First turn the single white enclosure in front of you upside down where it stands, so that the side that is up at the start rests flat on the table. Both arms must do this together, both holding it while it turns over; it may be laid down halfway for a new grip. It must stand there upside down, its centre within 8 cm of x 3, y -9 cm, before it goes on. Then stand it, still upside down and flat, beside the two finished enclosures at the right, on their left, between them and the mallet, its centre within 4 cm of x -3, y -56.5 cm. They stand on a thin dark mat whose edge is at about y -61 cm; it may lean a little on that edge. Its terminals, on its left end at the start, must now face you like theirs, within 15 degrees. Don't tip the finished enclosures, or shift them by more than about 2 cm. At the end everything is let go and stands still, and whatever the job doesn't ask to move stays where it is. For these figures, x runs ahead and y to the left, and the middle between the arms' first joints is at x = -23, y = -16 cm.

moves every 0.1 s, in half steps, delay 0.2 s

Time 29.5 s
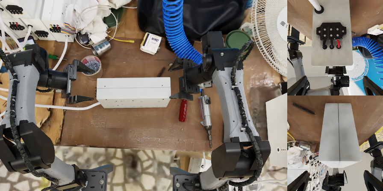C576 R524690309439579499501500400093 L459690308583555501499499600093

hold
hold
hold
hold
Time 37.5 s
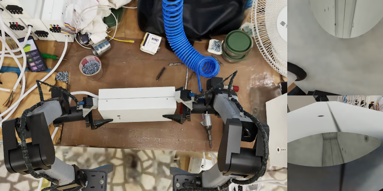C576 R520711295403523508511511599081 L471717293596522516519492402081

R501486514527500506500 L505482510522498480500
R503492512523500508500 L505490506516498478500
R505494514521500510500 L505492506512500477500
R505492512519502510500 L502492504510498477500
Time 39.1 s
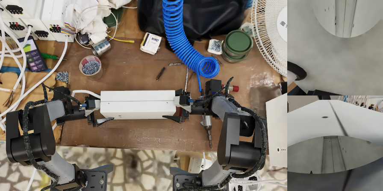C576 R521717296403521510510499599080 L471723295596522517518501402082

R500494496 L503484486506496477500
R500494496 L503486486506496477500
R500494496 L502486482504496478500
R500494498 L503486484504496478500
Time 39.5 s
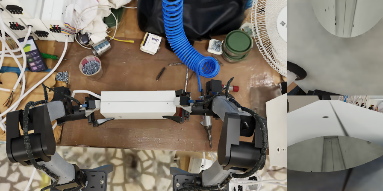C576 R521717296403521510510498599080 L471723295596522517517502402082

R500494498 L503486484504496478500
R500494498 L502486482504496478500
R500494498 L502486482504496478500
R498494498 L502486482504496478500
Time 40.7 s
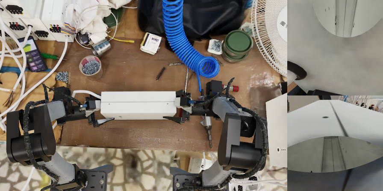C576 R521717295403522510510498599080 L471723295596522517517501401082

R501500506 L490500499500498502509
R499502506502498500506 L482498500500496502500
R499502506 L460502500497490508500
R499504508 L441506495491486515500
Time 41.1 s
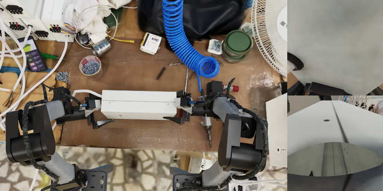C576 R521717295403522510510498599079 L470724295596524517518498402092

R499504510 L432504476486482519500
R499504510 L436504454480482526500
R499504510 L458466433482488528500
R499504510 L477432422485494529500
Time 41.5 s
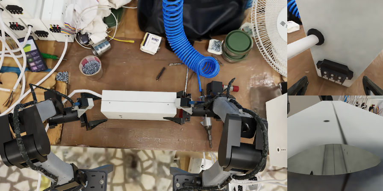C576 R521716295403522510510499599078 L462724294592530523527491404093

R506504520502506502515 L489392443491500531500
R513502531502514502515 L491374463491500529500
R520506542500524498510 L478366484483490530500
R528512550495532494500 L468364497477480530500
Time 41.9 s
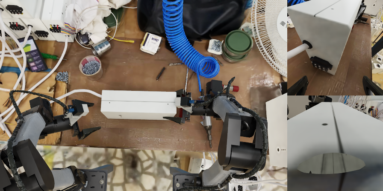C576 R521716296403520511510497599088 L458711285586543526533490406093

R529512556499532492500 L452370502465460535500
R534512565499534492500 L440376507457442538500
R533514559501530490500 L425384519452416542500
R531514551501528488500 L414390530448398547500
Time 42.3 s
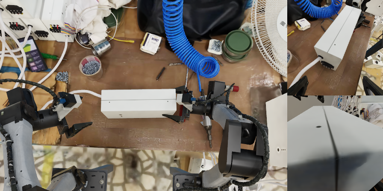C576 R522715300403517519519500598093 L454687287575558530544489411093

R528516540501524486500 L408400546452376548500
R525518532499522486500 L403406559458362550500
R530518521496520482500 L407434558473372541500
R535516515496518480500 L411454556489388533500
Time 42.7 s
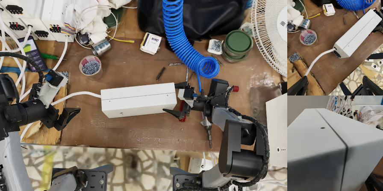C576 R523714304404515524524499597093 L445666291544580540580485442093

R549504506492516475500 L427478539498422524500
R558496495487512471500 L446482529508450519500
R561478483473510466500 L462480527513472515500
R559466469459508466500 L472478529517486513500
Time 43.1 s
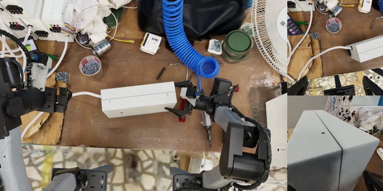C576 R525711305405516526526499597093 L438661296513591540599492485093

R544440456426510462500 L477478530519492512500
R529420447398514461500 L481476530519496510500
R507426445369528453500 L483476530519496510500
R493442444347542445500 L488478527517498507500
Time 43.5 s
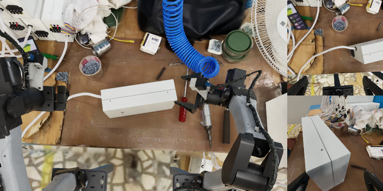C576 R533697307408528527529505595094 L435662295508592539600494493093

R475480444341562430500 L492480523514500505500
R475504450346576413500 L497486516512500503500
R482530459367598401500 L499492508506502501500
R493540470390614393500 L500496502
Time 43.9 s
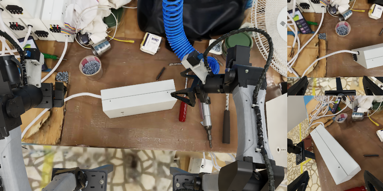C576 R526677305419557514545544578094 L434660298505590544600498494093

R500554482417632397500
R502550496441646401500
R497548506463658417500
R492542519480668432500
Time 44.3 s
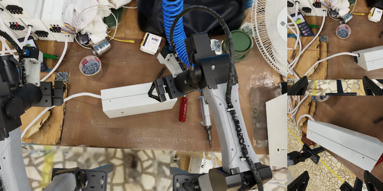C576 R514675298450587502583547532094 L434659299504588546600498494093

R484544525489680449500
R477544534499688464500
R471550541502694478500
R468558547507700489500
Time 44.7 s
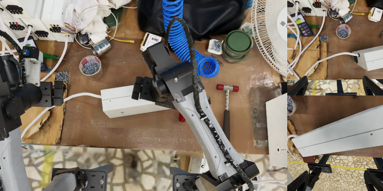C576 R505678293476597505593524473094 L434659299504588546600499494093

R479560552509678493500
R490564551510654495500
R508554549511612491500
R523540550513574487500
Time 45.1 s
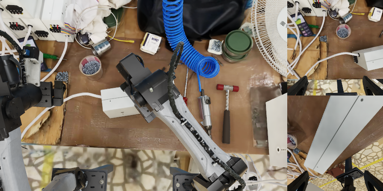C576 R497682293485598511555518418094 L434659299504589546600499494093

R530526548517546484500
R534524541516530480500
R536526539514522479500
R537526537514518479500
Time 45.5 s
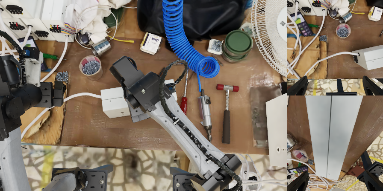C576 R494685295486598514526517405094 L434659299504589546600499494093

R535522533512514479500
R531514529512510481500
R524506524511506485500
R522500516509504487500
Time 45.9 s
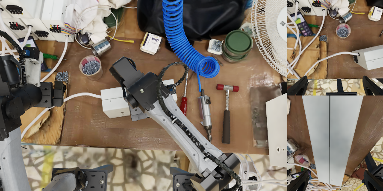C576 R495688296490598516521518404094 L434659299504589546600499494093

R517500511507502489500
R513500507503502494500
R508500503
hold
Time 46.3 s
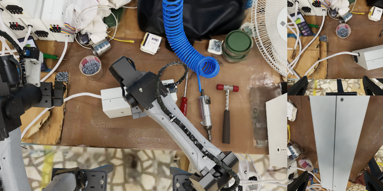C576 R497688299496598521520521404094 L434659299504589546600499494093

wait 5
R498500496
R498500496
R498500496
hold
R510502501500502500500
R521504506500506500500
R519512508500506500500
R511512507
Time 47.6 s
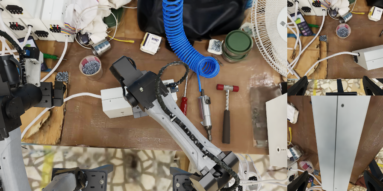C576 R499689299498598521519521404094 L434659299504589546600499494093

R499516508
R493518513507502505500
R492516523507502505500
R489516531509504507500
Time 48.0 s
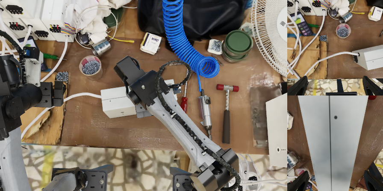C576 R502694299500598518517517403094 L434659299504589546600499494093

R491524529503504506500
R492538521494504503500
R491544511478502500500
R492540501468500499500
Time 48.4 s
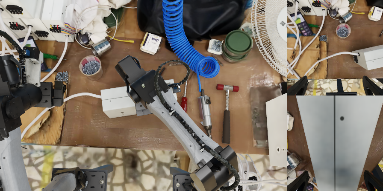C576 R502697302500598519515518403094 L434659299504589546600499494093

R492524497470500501500
R495510488474498502500
R499498484484498503500
R497492488490498503500
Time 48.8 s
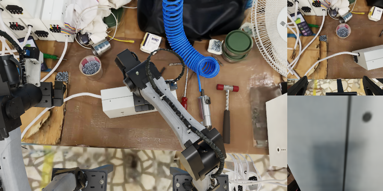C576 R501705304503600505514504401093 L434659299504589546600499494093

R497492490494498503500
R497492494
R496492498
R496492498
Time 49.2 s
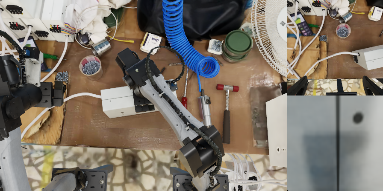C576 R501705302502600500514499401093 L434659299504589546600499494093

R496494500
hold
hold
R500500500500500500460
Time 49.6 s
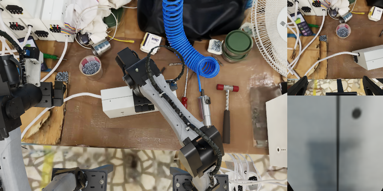C576 R501704302501600499514499401093 L434659299504589546600499494093

R500500502500500500460
R500500502500500500460
R500500500500500500460
R500500500500500500460
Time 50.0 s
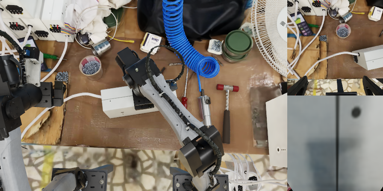C576 R501704302501600499515499401077 L434659299504589546600499494093

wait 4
R500492502
R500484502
R499456508506492497490
R499428514512482495490
R496408528525462490490
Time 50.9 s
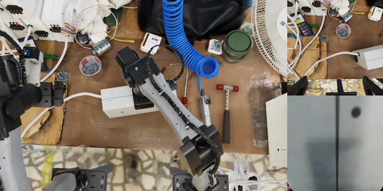C576 R501704302502600498515497401077 L434659299504589546600499494093

R498388540539446488490
R498378550549432484490
R495370557553426481490
R493370561551420481490
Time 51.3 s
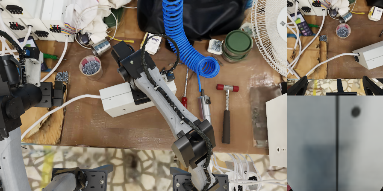C576 R500702307508600501530499405077 L434659299504589546600499494093

R494374567551416481490
R498376566549414484490
R502374566549414486490
R504368564550412494490
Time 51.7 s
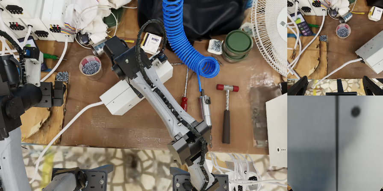C576 R499695314513598515564504423077 L434659299504589546600499494093

R500362564550410502490
R501354560549410508490
R505344552547408512490
R507336534545408512490
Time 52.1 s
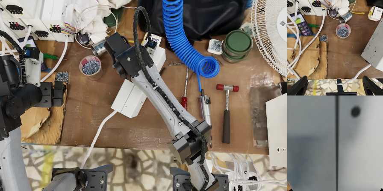C576 R500694318511597521590499457077 L434659299504589546600499494093

R508328517543408514490
R503326506546422516490
R496322498546438518490
R488322497548458522490
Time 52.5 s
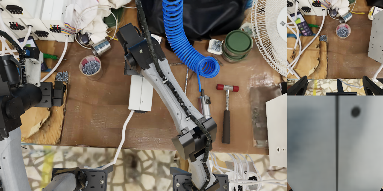C576 R503694323502598520600499494077 L434659299504589546600499494093

R486328499548474524490
R484332503549486528490
R483332510551494530490
R483332514553498531490
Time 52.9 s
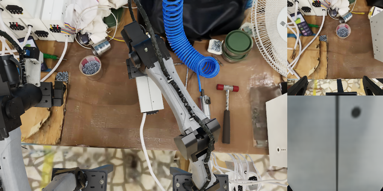C576 R504693322500599517599498515077 L434659299504589546600499494093

R485330515553500529490
R485336515551500530490
R489354513546500526490
R494386505536500521490
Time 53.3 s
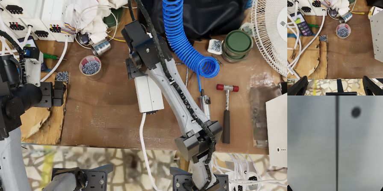C576 R503688322496598521599501516077 L434659299504589546600499494093

R498424500523500514490
R498456504515500509490
R495478508510500505490
R493490511508500505490
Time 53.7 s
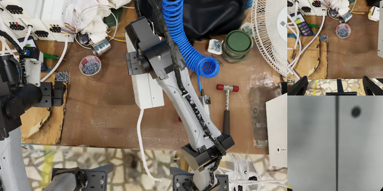C576 R503674322488593535598506517077 L434659299504589546600499494093

R493490513506500503490
R493490513506500503490
R493490511506500503490
R493492511506500503490
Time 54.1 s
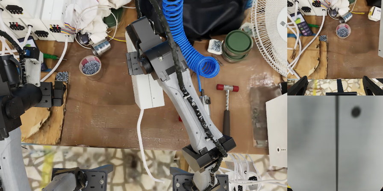C576 R503673322488593535598506517077 L434659299504589546600499494093

R495492510506500503490
R495492508506500503490
R496494504
hold
hold
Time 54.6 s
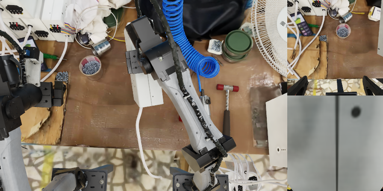C576 R502672324487592538598507517077 L434659299504589546600499494093

R502500496
R502502496
R502506498
R500508498
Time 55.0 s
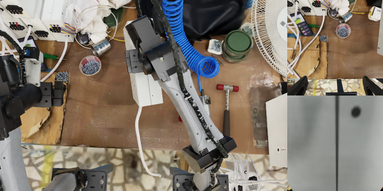C576 R502671324486591539598508517077 L434659299504589546600499494093

R500510500
R500508500
R500506502
R500504502
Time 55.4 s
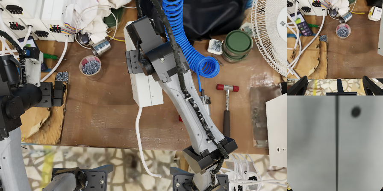C576 R502671324486591539598508517077 L434659299504589546600499494093

hold
hold
R500500500500494498490
R502496498500486498490
R509486485499468494490
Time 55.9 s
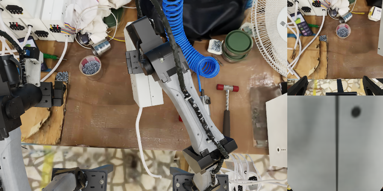C576 R502672323486591538598508517077 L434659299504589546600499494093

R516476473501450492490
R529462443503434490490
R543450418505424488490
R558450382505426486490
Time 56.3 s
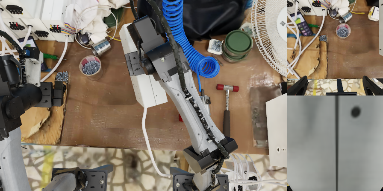C576 R502671323483591537595505532077 L434659299504589546600499494093

R560458362501430486490
R566486356497444488490
R566512360491454491490
R580542386487464491490
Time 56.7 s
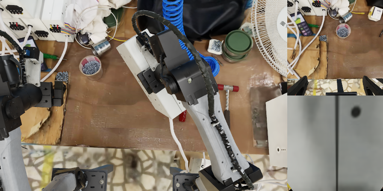C576 R511661308476590537580497559077 L434659299504589546600499494093

R593558413487470491490
R603568441489478493490
R606572454489480493490
R603570459490488495490
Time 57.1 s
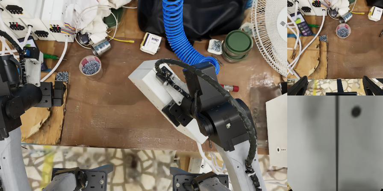C576 R527662288473590535571493570077 L434659299504589546600499494093

R597566459486492497490
R592564456484500499490
R590560456480506502490
R590560456474516504490
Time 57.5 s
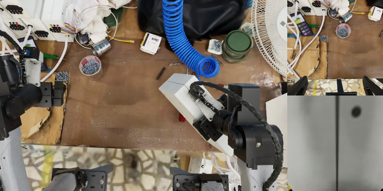C576 R549670280483591538574487566077 L434659299504589546600499494093

R593560458470524505490
R597564463463534509490
R603568467459542510490
R607572480451550512490
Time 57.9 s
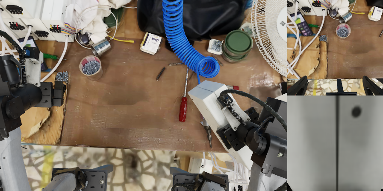C576 R568674274495592538584483552077 L434659299504589546600499494093

R608578490447556517490
R603580507446562521490
R600572515448568521490
R575574513456558520490
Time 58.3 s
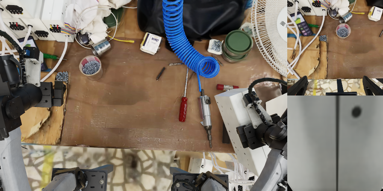C576 R586682271504597524595489528077 L434659299504589546600499494093

R553582505462546519490
R517576484466530521490
R491566465464518525490
R474556452462512527490
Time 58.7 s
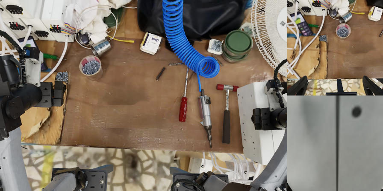C576 R602690280509598516600490502077 L434659299504589546600499494093

R467554445460508528490
R467554443458504528490
R467554443458504528490
R467552443458502528490
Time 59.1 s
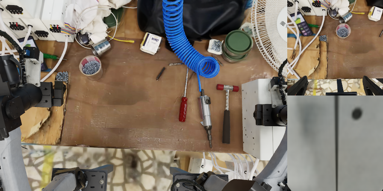C576 R604691282510598517599490497077 L434659299504589546600499494093

R467552443460502528490
R465548445460502528490
R465536445466502525490
R465522449472500521490
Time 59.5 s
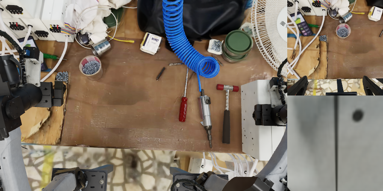C576 R604694282508599513600492497077 L434659299504589546600499494093

R466508455478500518490
R468502459481500516490
R469502465483500514490
R473502468487500513490
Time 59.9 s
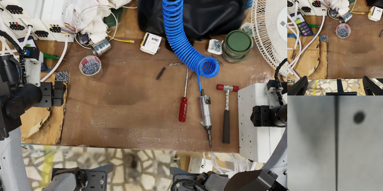C576 R604697279505600507600496496077 L434659299504589546600499494093

R478500474489500511490
R480500480491500509490
R485500485493500507490
R487500489494498505490
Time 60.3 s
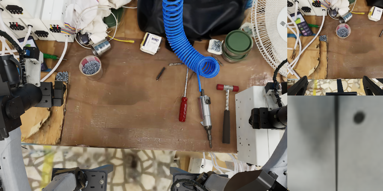C576 R602697277501600503600499496077 L434659299504589546600499494093

R492500495
R494500499
hold
hold
